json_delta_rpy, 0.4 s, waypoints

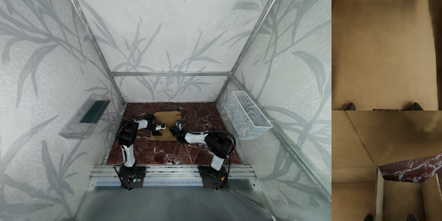R 340 -60 48, 75 -2 -66, -2 -100 1, 30. L 331 97 16, 1 -68 -74, -100 -1 0, 55. Camera -116 47 878, 64 0 -77, 0 -100 -1

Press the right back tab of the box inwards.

{"right": {"position": {"x": -23.7, "y": -13.0, "z": 45.5}, "rotation": {"roll": 0.2, "pitch": 4.1, "yaw": -0.1}, "grip": 0.33}, "left": {"position": {"x": -2.7, "y": 3.9, "z": -5.6}, "rotation": {"roll": 1.5, "pitch": 1.0, "yaw": 0.5}}}
